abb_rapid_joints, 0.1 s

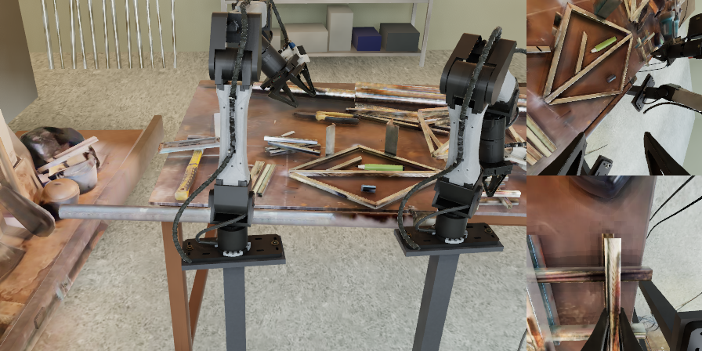R joints -41 73 37 -50 8 53, 131 -376 41, -4 -15 -99, -100 7 3, 12. L joints -13 104 100 -88 44 25, 291 45 226, -18 -67 -72, -53 -55 65, 60. Camera -933 259 710, 87 -8 -49, -10 -100 0
T_ROB_R: MoveAbsJ [-41.0,73.3,37.5,-50.1,8.1,52.6], vmax, fine, tool0;
T_ROB_R: g_MoveTo 11.5;
T_ROB_L: MoveAbsJ [-12.9,104.0,99.7,-88.0,43.9,24.9], vmax, fine, tool0;
T_ROB_L: g_MoveTo 59.8;

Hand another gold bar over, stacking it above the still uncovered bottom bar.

T_ROB_R: MoveAbsJ [-41.1,73.1,37.6,-49.2,7.9,52.6], vmax, fine, tool0;
T_ROB_R: g_MoveTo 46.1;
